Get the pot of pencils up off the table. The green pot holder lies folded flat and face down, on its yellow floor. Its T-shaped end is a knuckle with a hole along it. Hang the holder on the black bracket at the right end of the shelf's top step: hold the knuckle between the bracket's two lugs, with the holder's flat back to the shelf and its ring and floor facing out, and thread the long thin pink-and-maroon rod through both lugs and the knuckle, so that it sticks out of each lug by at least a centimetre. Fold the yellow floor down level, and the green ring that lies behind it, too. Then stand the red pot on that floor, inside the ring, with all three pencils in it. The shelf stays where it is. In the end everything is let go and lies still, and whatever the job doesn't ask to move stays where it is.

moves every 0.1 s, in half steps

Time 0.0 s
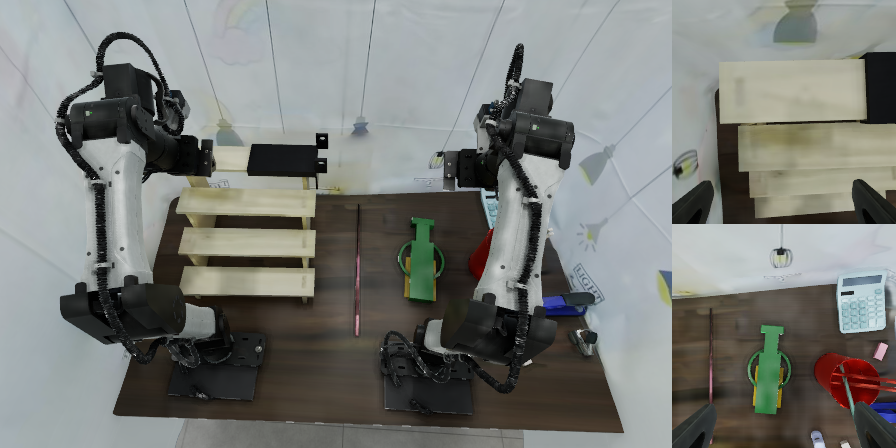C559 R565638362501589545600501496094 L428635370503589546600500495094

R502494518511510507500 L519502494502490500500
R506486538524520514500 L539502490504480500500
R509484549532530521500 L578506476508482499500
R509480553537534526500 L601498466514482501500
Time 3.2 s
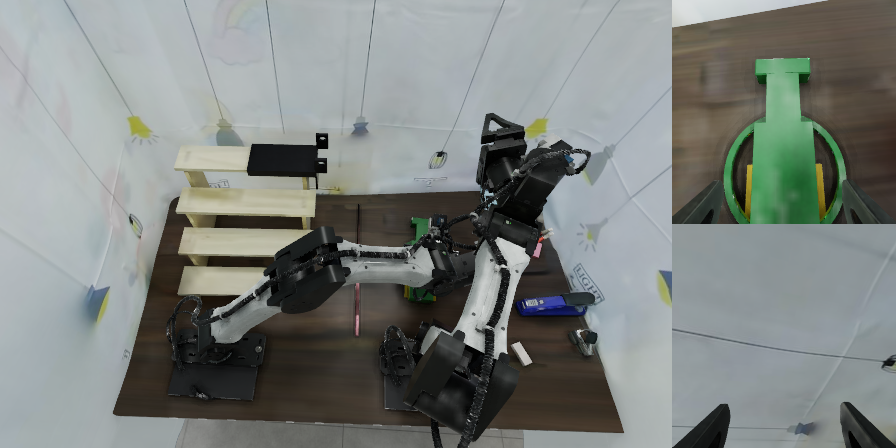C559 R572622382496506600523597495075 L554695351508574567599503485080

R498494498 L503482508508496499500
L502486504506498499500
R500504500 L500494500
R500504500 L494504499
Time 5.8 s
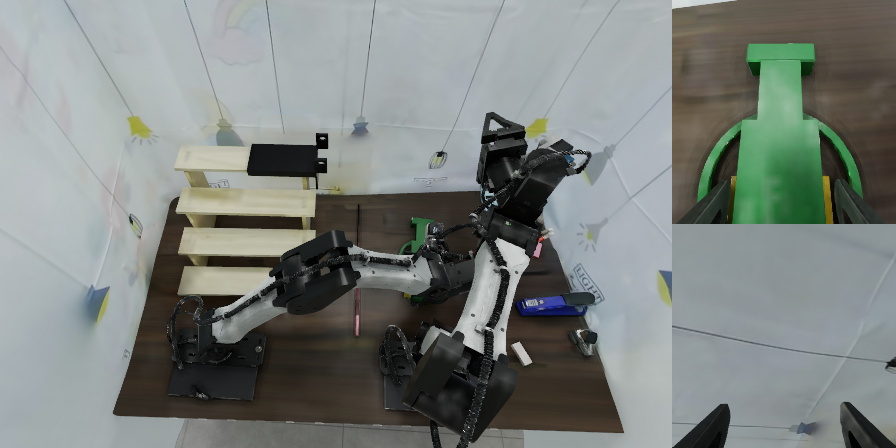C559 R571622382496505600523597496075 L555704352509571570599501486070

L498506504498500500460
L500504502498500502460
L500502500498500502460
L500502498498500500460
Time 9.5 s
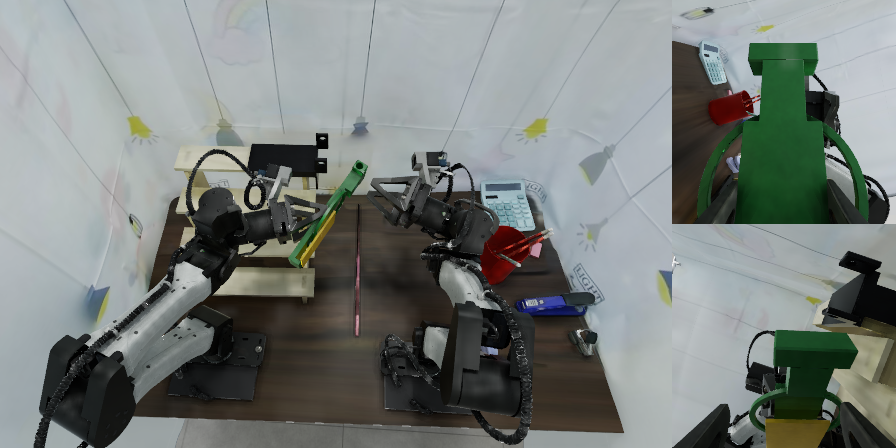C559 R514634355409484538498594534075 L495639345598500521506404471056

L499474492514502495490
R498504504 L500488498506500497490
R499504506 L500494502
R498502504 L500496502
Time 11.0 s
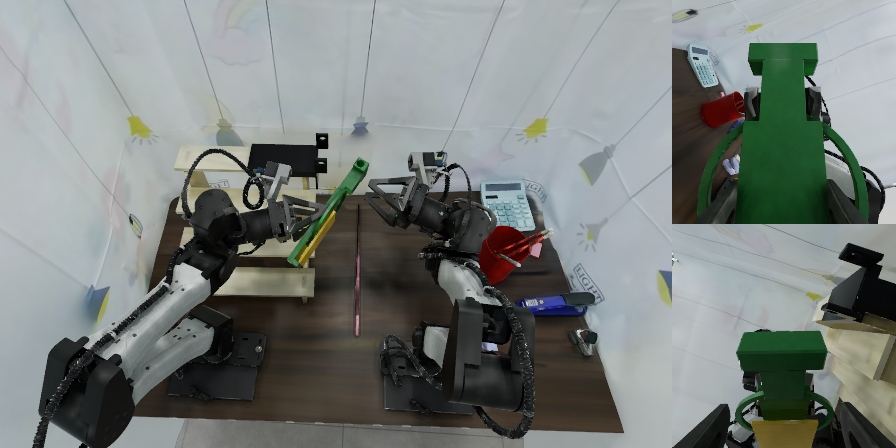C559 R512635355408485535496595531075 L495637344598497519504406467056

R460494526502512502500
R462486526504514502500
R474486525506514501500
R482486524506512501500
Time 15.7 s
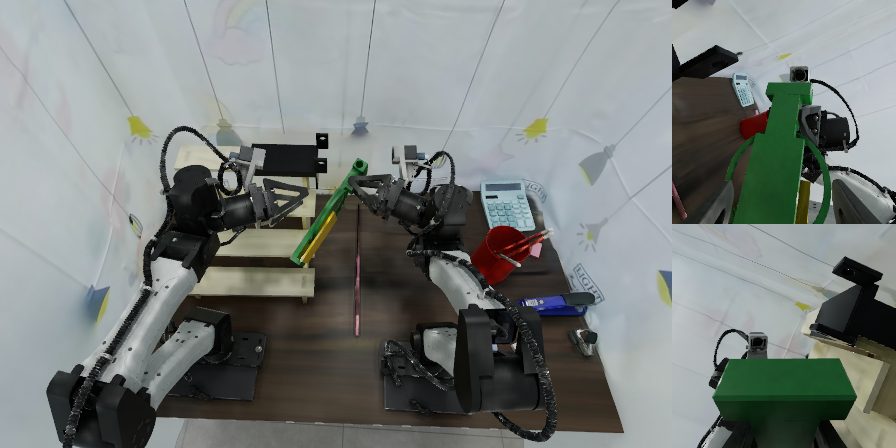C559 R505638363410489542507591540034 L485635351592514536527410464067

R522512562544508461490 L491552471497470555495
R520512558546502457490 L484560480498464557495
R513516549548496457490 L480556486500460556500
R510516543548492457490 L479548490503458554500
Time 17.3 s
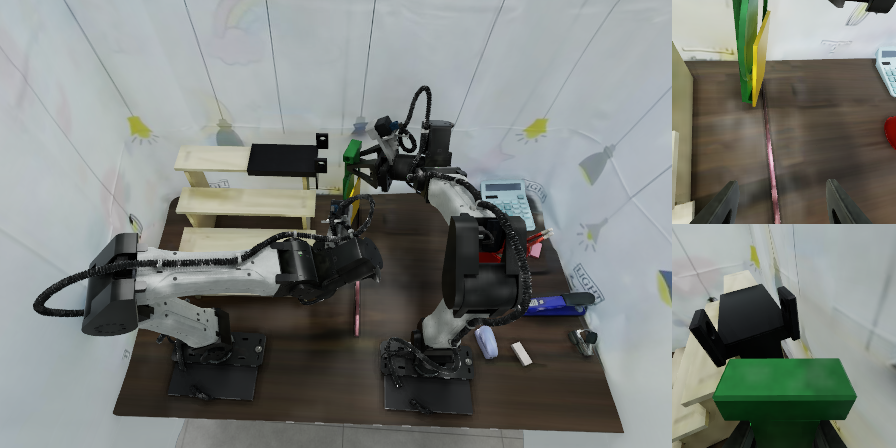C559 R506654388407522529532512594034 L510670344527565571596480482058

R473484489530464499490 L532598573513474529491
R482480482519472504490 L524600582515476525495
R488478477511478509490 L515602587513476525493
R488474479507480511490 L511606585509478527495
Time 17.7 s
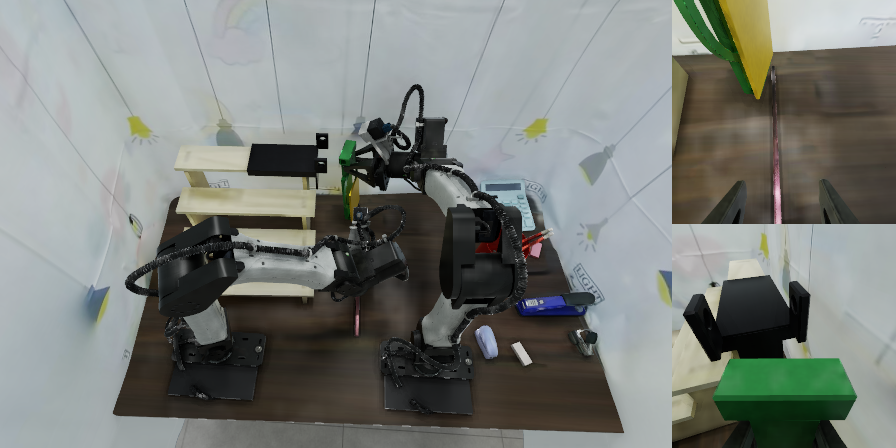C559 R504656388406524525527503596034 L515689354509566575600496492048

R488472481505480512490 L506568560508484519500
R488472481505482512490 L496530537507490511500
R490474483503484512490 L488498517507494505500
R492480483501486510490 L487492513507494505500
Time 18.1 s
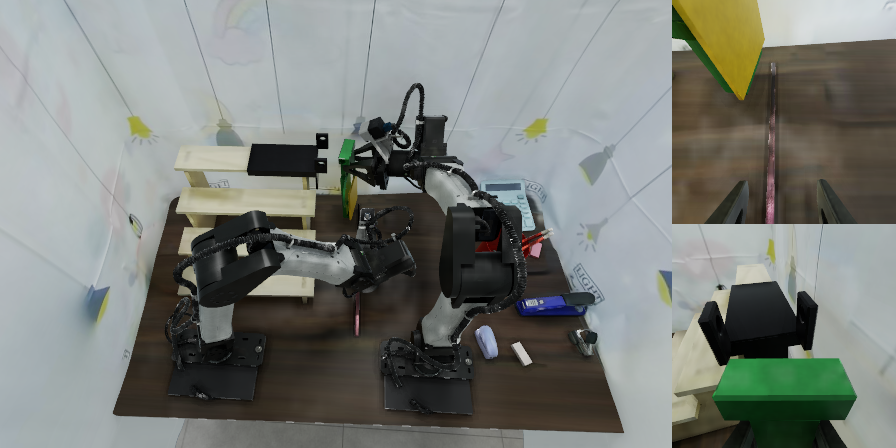C559 R503654387405521522523501597034 L517696359504566575600500495047

R493486487501488508490 L483496512505494506500
R495490490501492506490 L483496512505494506500
R497496494 L483500510503496506500
L484502506501496506500
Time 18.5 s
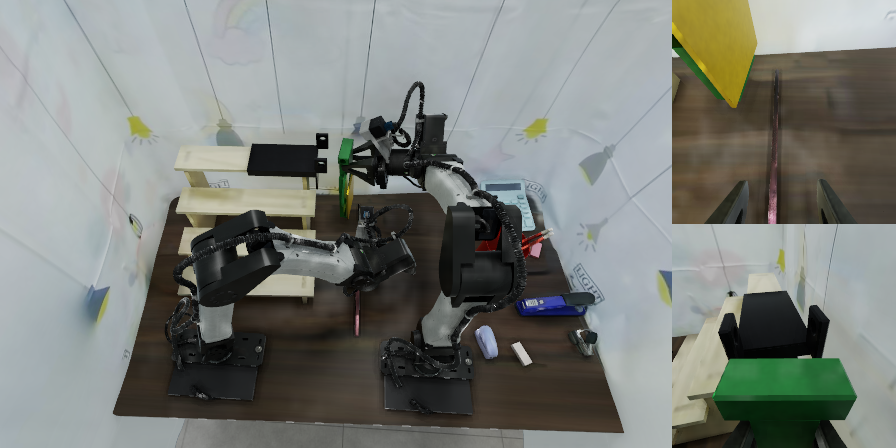C559 R503652386403518518518501598034 L517695360502564577600500497047

L488504501
R500504502 L492504499
R502504502 L494504497
R502504502 L494504499
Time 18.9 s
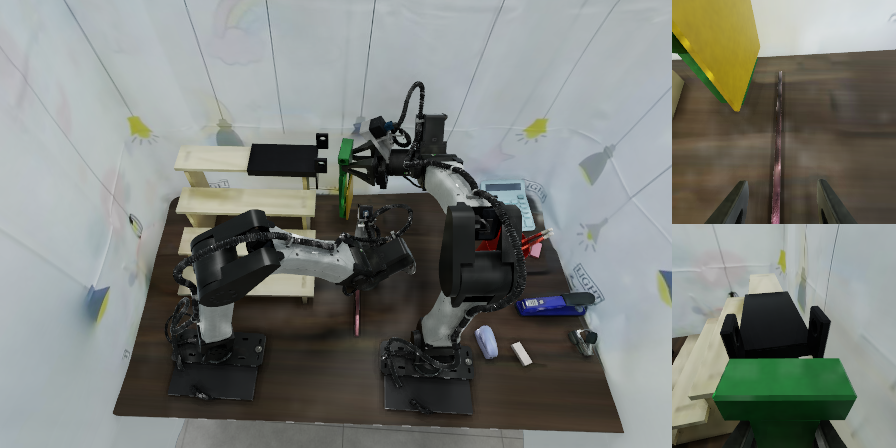C559 R502652386403518517518501598034 L516695361501564577600501497047

L496504498
hold
hold
hold
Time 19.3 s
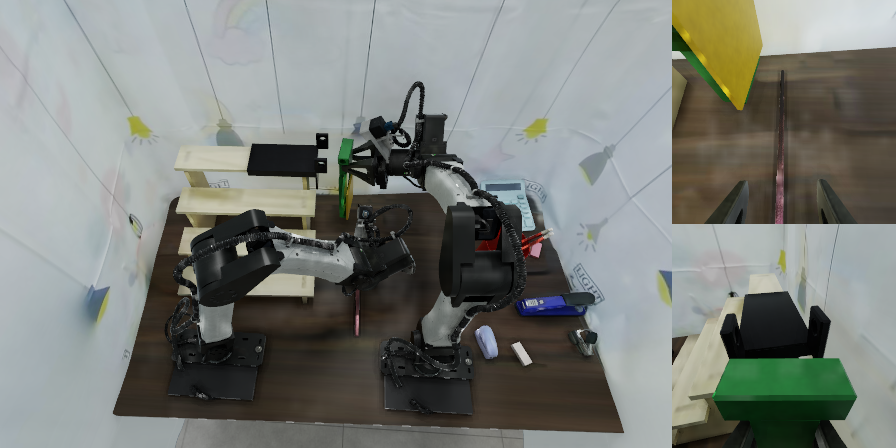C559 R502652386403518517518501598034 L515695361501564577600502497047

hold
R500504500 L504520516502502496500
R498502500 L505540532503502494500
R498502500500500500490 L501560528502502496500
R496502500 L495578515498502500500
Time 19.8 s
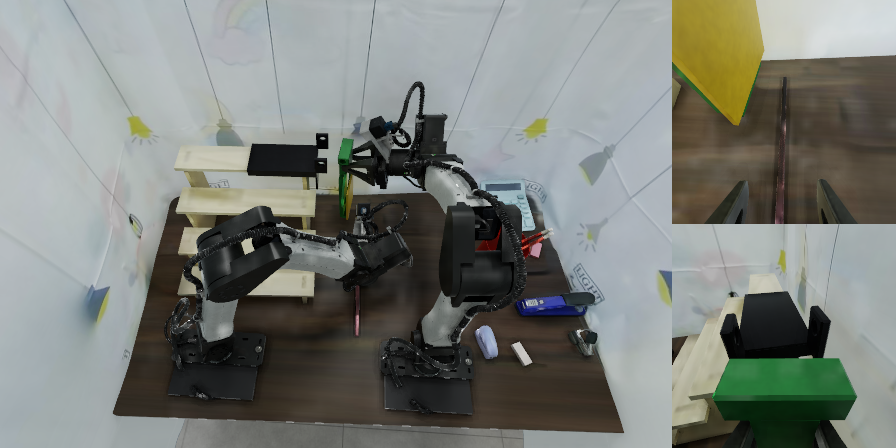C559 R502652386403518517518501598034 L515699365499563578600502499047

R494502501500498500490 L498570498498506500490
R492502501 L504554496498506498490
R492502501500496502490 L501544494498506498484
R492498501 L501542494498504498489
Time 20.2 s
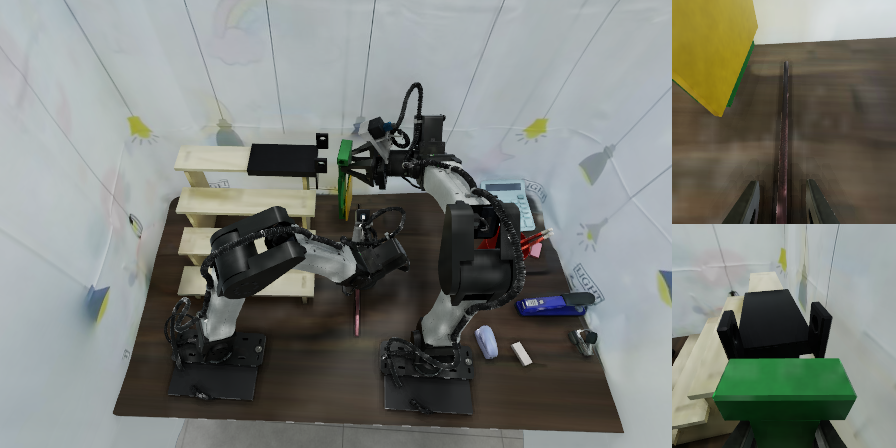C559 R502653386403518517517503598034 L515705366499563578600502499029

R490494501504494502490 L497538492496504500468
R490492501504494502490 L495532490496504500473
R488488501506492501490 L480500486494500505491
R488486499506492503490 L466474481491498511495
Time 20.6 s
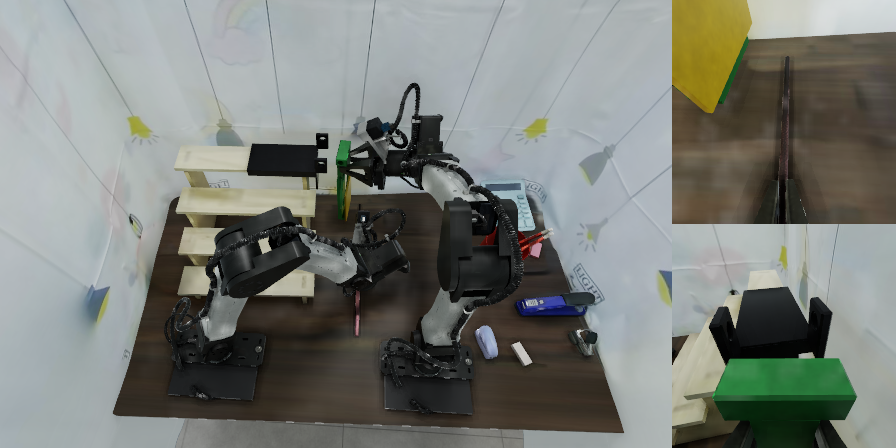C559 R501654387403518515516503599034 L515707365499563578600503499005

R488486497506492503490 L459440454493496509495
R485488495504490504490 L459408428494496505495
R486486497506490503490 L468390403
R486486499506490503490 L468390387500498500495
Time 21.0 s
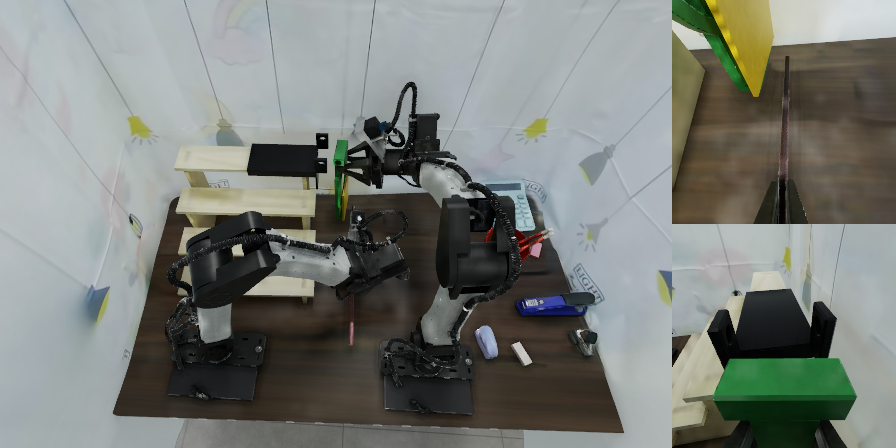C559 R500654387402517513514502599034 L511694356497565576600505499005

R488486497506490503490 L461396389501500506495
R486488497504490504490 L450396399501498510495
R490488497504492504490 L440384422503498510495
R491488495502494504490 L436372442503500508495
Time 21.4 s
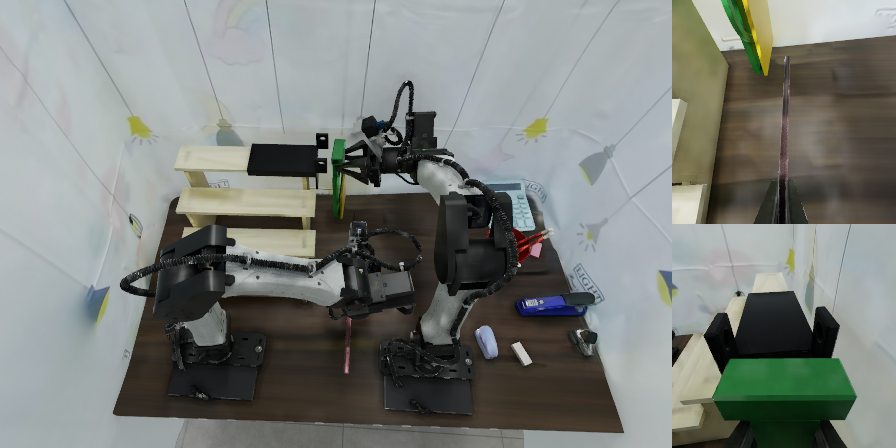C559 R498654387402517511511501599034 L509678340499565576600506496005

R493488495502496504490 L427362469503498506495
R496488496502496504490 L422360486503498506495
R496488496504496502490 L423368494503498506495
R496488496504496502490 L423380496503500508495
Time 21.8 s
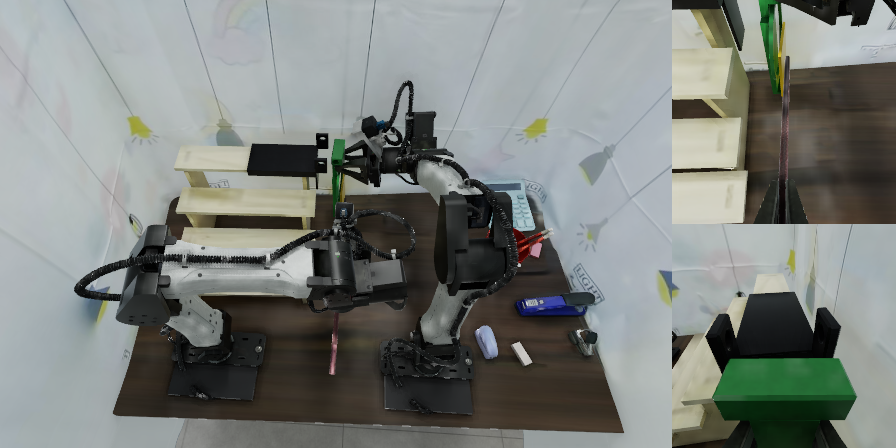C559 R498653387402516510511501599034 L502656338501565576600502497005

R496488496 L434394499503500506495
R496490496 L442400500502498500495
R498494498 L456434502
R500496500 L464464502
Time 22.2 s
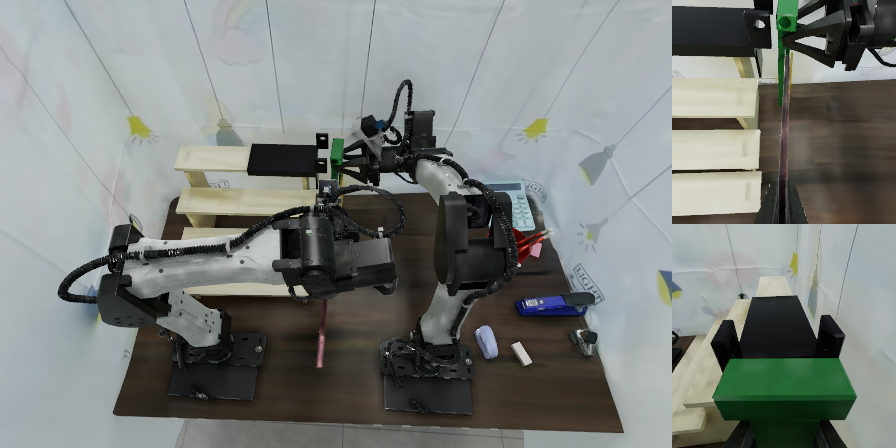C559 R498652387402516509509500600034 L497642338502564577600499497005

L472490499501500508495
L478494498501500506495
L482494500
L486494499
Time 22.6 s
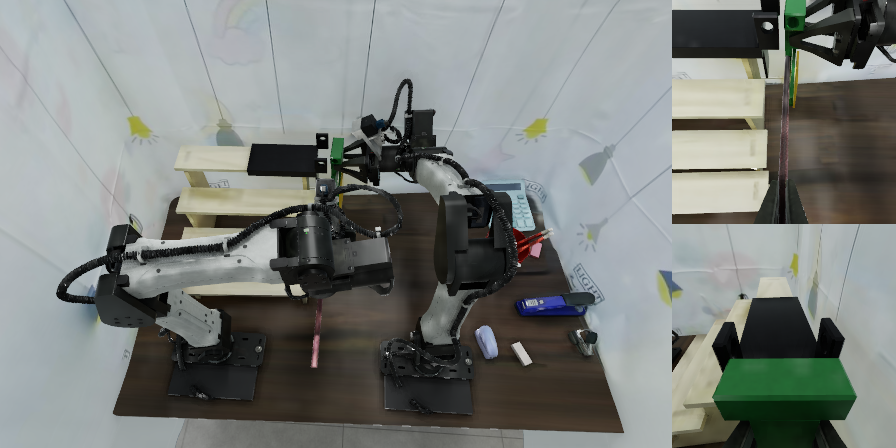C559 R498652387402516509509500600034 L495642338501564576600502498005

L488494499
L490494499
L494496501
hold
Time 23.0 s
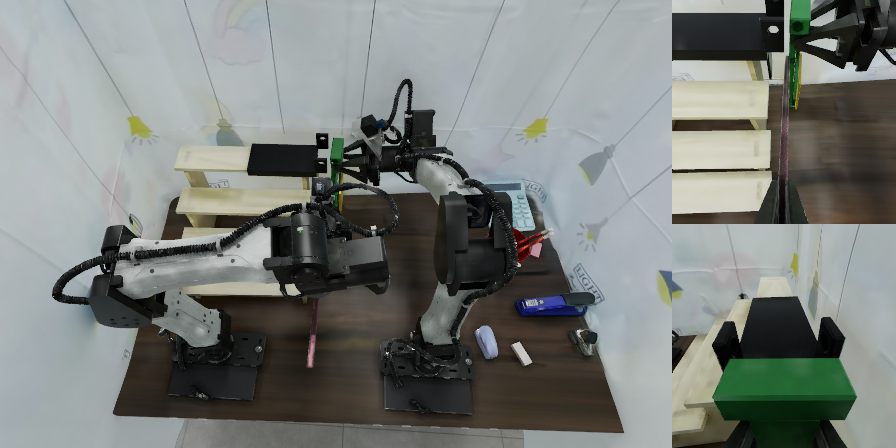C559 R498652387402516509509500600034 L494641338501564577600502498005

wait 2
R496500500500498500490 L498502504
R490500499 L497500510502500500495
R486498499500496500490 L493500515
R480500500500494502490 L493500515
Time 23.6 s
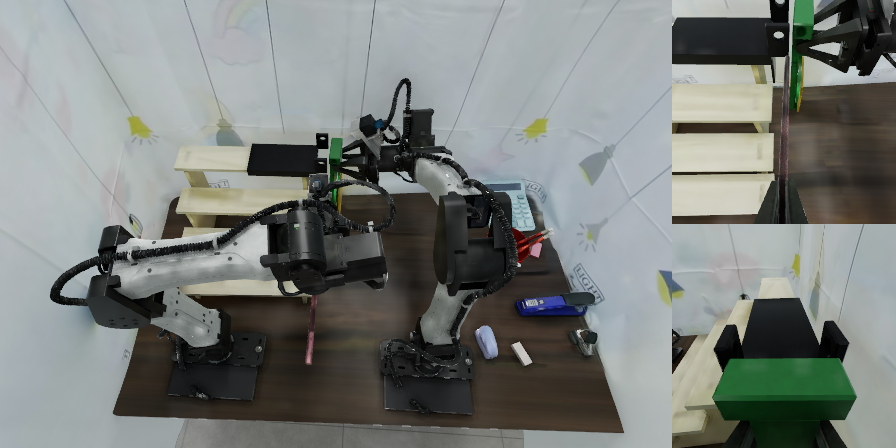C559 R497652386402516508508499600034 L492640339500564577600502499005

R480500502 L495504515502500500495
R480504504498494500490 L500506516
R481504506 L500508516502498500495
R478502504500494500490 L500506516
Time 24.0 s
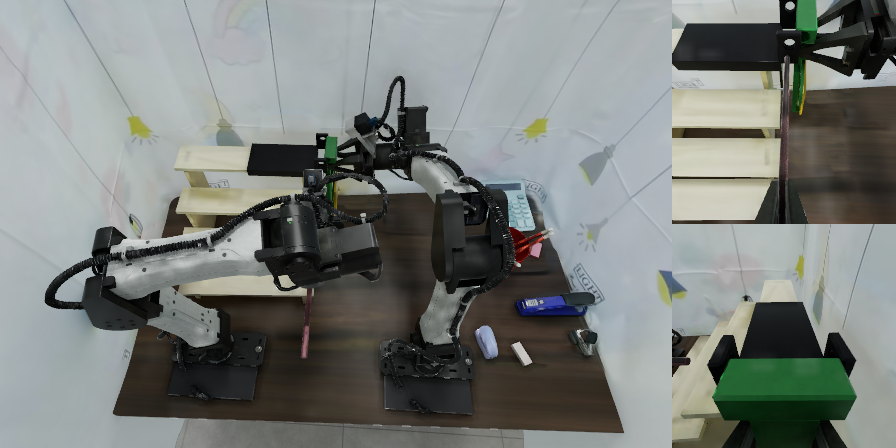C559 R494651386401515505505499600034 L490640341497563577600504500005

R480504500498494500490 L503506512
R482506502 L505506508
R482506502498494500490 L508506503
R480508502498494500490 L510506501
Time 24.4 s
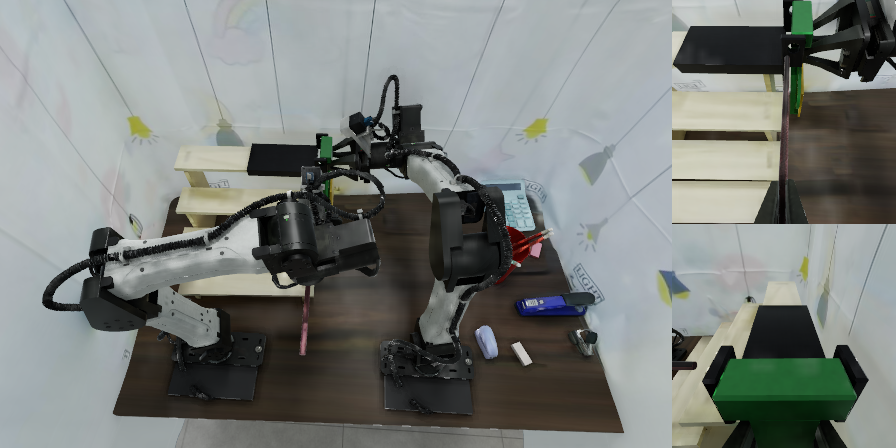C559 R491651386401515503503499600034 L489640342497563578600504500005

R484506504 L510508501
R490508501 L510506503
R496506500 L510506501
R498506500 L508502501
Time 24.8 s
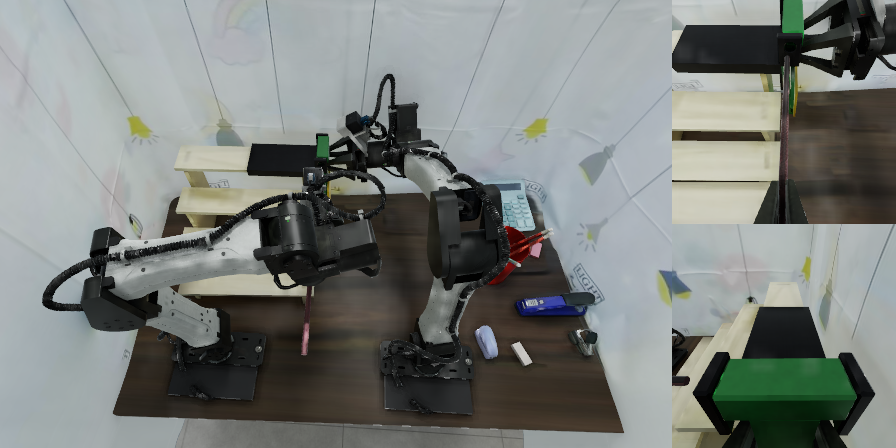C559 R490651387401515502502499600034 L490641343498563578600503500005

R498506500 L504502502
R498506500
R498506500
R498504500
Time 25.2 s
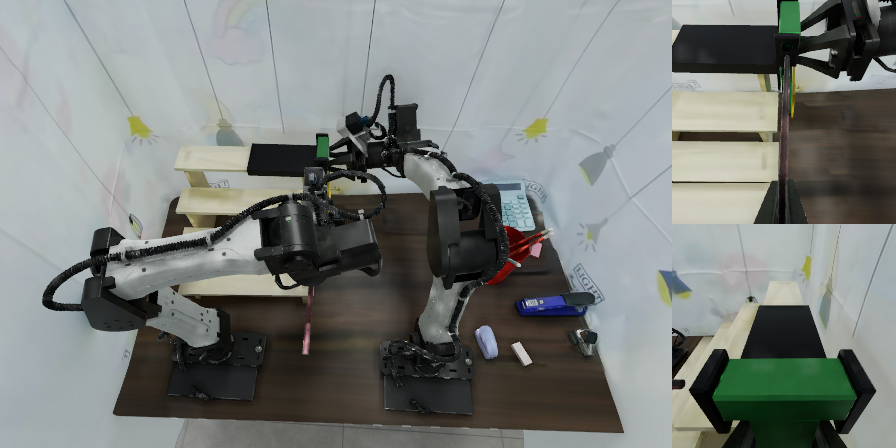C559 R490652387401515502501499600034 L491641343499563578600502500005

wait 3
L500500502
L500500504
L501500508
L503500508
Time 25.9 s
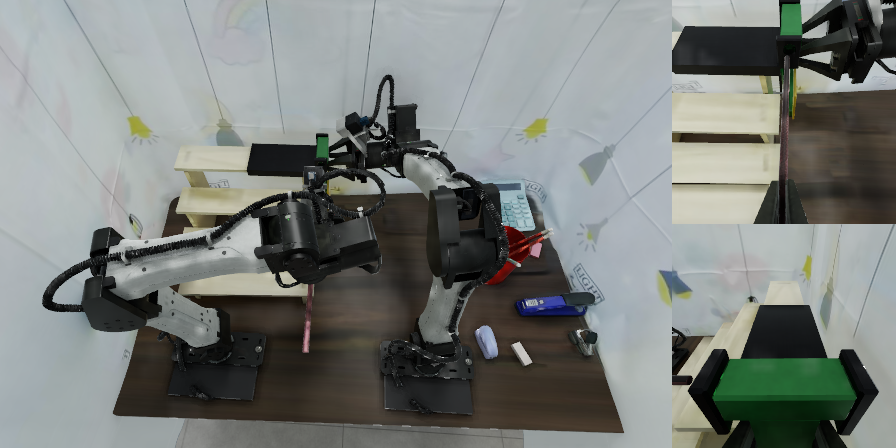C559 R490652387401515501501500600034 L490641344498563578600503500005

L503500510
L503500508498504498495
L503500510
L505500510
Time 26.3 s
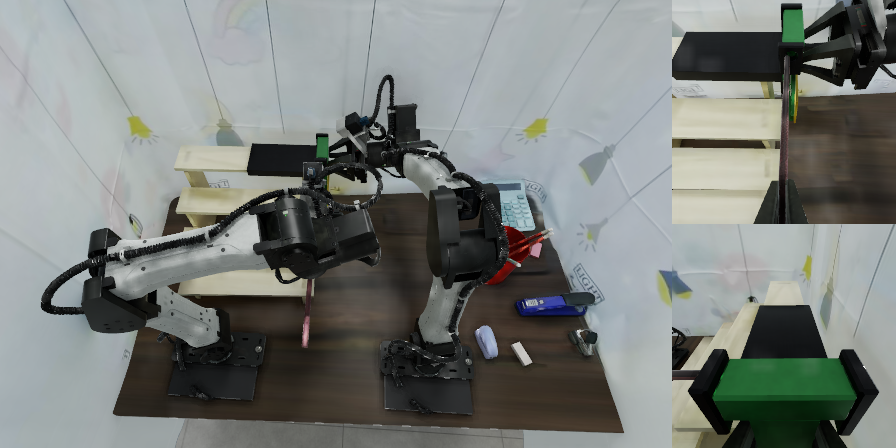C559 R490652387401515501501500600034 L490640346498562578600504500005

L507500507
L509502507
L509502509
L509504513
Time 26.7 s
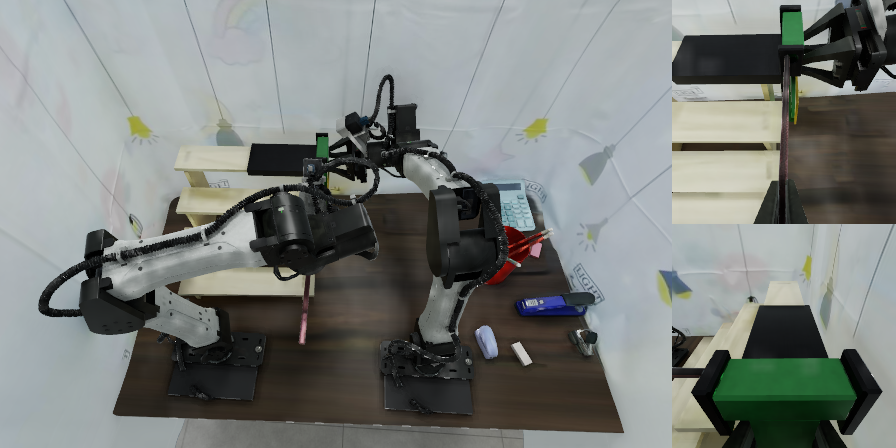C559 R490652387401515501501499600034 L489640347498563578600504499005

L512504517
L516502520
L515502531
L516500541503500494495
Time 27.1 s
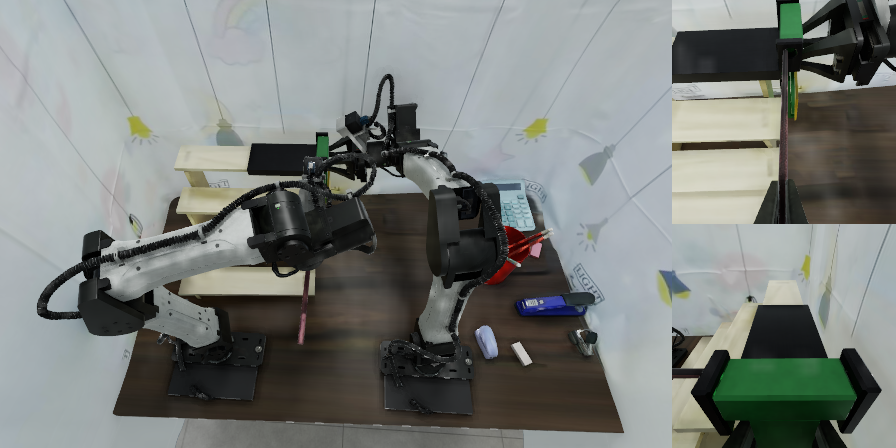C559 R490652387401516502502500600034 L489641347499566575600505496005

L517496549505498493495
R497500494 L516490557509496493495
R497498490 L516480563513494491495
R495498488498494504490 L517476571517492488496
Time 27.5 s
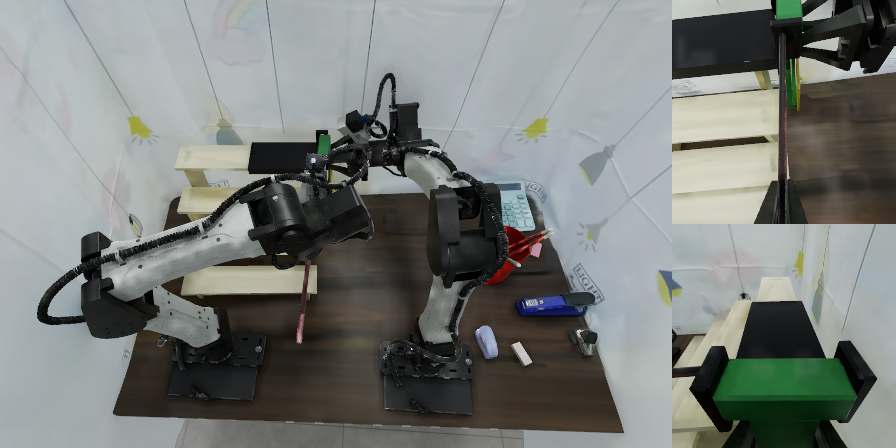C559 R491652389402517505505499600034 L489644349500571570599507493005

R494496484498492504490 L518472579521490488496
R492496481499492506490 L519468585525488487496
R492498477497490506490 L519462589529486485496
R491498473497488506490 L521460592533484485496
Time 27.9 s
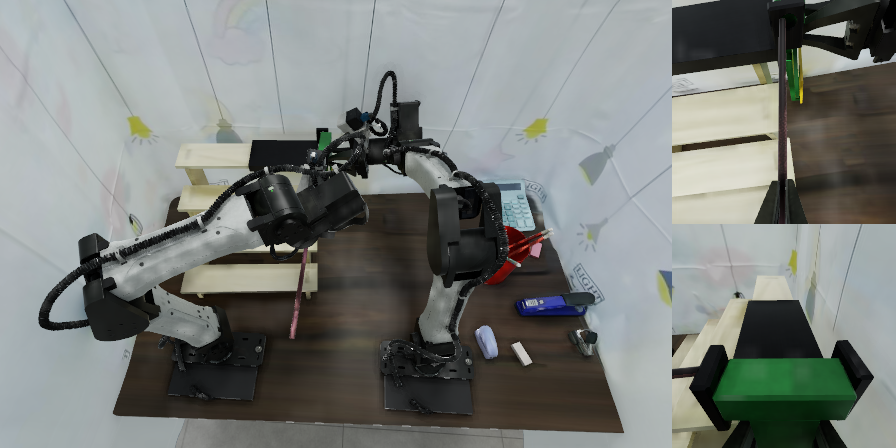C559 R491652391402518507507499600034 L488645352501574567599509490005

R491498469497486506490 L523456592534482482496
R491500473499488506490 L521458584535482484496
R499506486 L518464556525490489496
R499506492 L520478536513498493500
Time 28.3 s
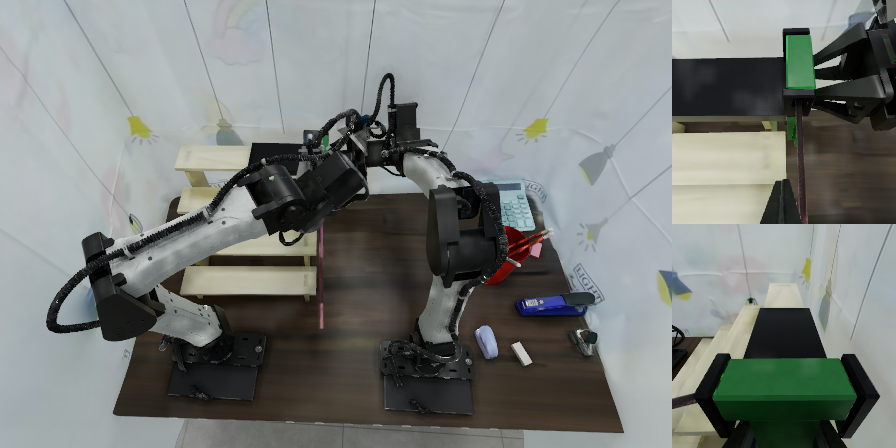C559 R490651387401514501501499600034 L489641363498565576600504498000

R500506496 L521488532508500495500
L500500500500500500500
L500500500
hold
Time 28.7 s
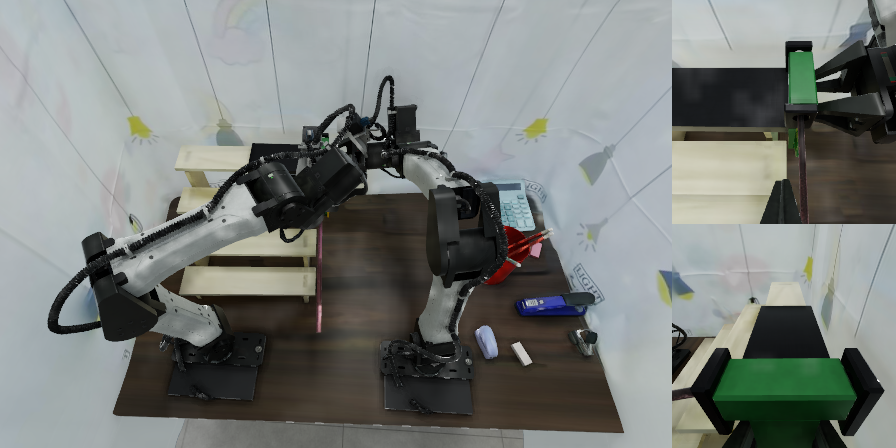C559 R490652386401514500500500600034 L488641364498564577600504499000

hold
hold
R500498504
R500498504
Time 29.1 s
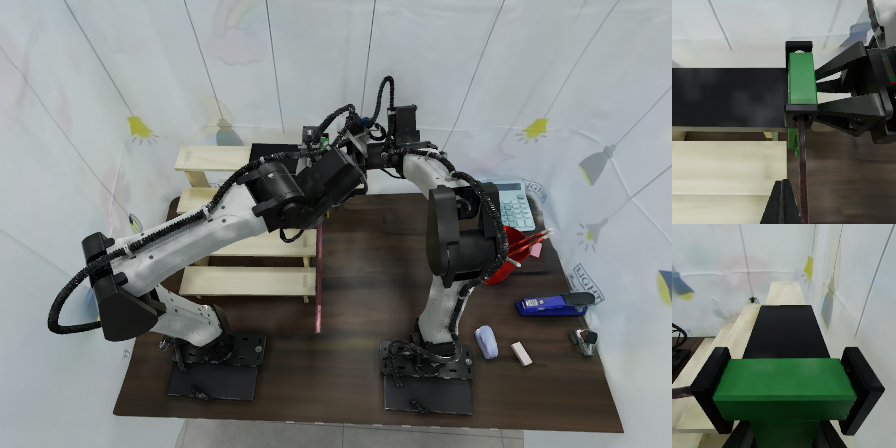C559 R490652386401514500500500600034 L488641364498564577600504499000

R500498504
R500496504
R500496502
R500498502
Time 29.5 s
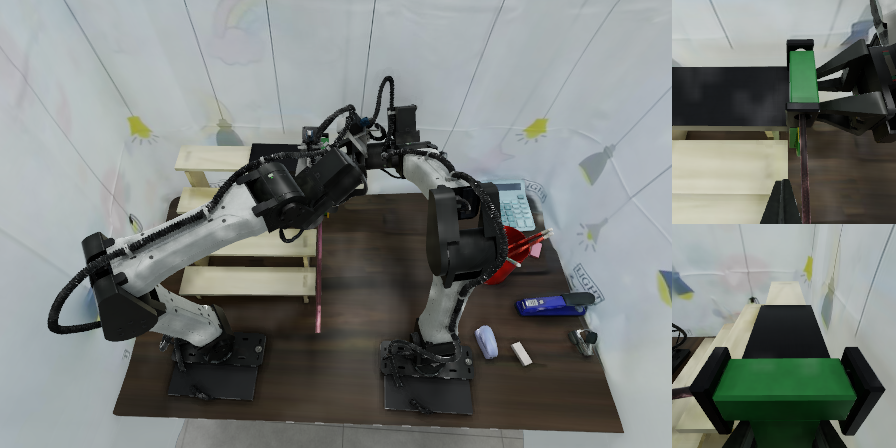C559 R490652386401514501501500600034 L488641364497565576600505499000

R500498502 L507496489514496495514
L510496479525492491514
L513500467531490491526
L518500464535490488516
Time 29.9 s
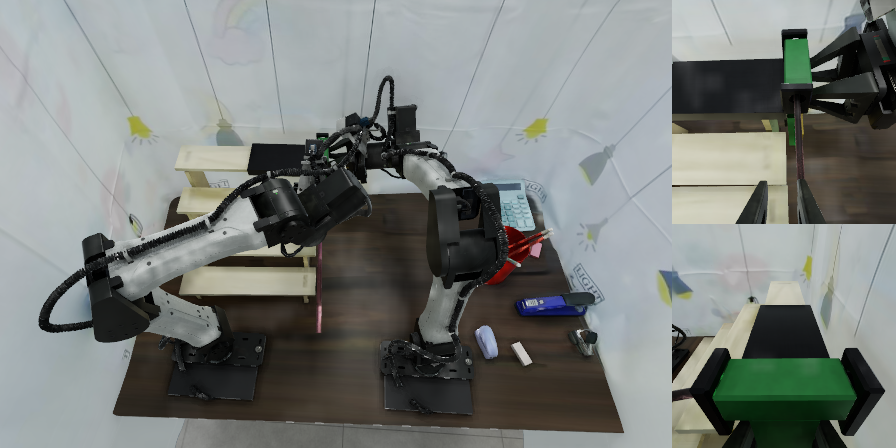C559 R490652386401515501501500600034 L489643359497559581600506499024

L521504468535492486520
L523510470531494487512
L514514482527494485508
L510512495523494486500
